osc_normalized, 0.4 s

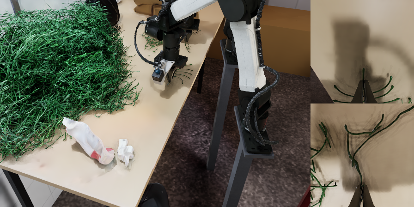R 192 -310 16, -7 -24 -97, -99 15 3, 4. L 258 6 20, -1 0 -100, 91 -41 -1, 3. Camera 258 886 646, 5 -76 -65, -100 -6 0

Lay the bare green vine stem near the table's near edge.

[-0.002, 0.000, 0.002, 0.000, 0.000, 0.000, 1.00, 0.001, -0.002, 0.003, -0.003, -0.003, 0.000, 1.00]
